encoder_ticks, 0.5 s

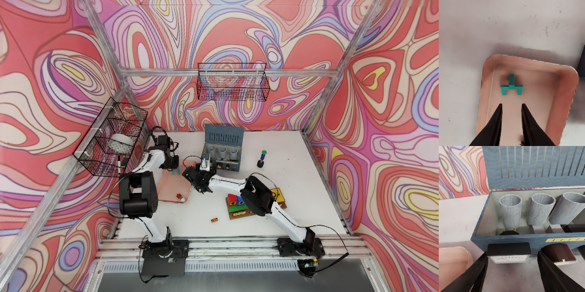R joints 61 147 116 -22 61 50, 410 124 71, 91 -17 -38, -19 -98 -2, 69. L joints 3 101 73 -42 0 1, 395 324 89, 33 2 -94, 5 -100 0, 25. Camera -121 64 886, 64 -1 -77, -1 -100 0
2742,3717,3367,1799,2739,2613,69,2082,3195,2875,1568,2048,2057,25

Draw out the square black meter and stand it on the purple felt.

2736,3723,3364,1828,2717,2591,70,2082,3186,2892,1553,2048,2057,25
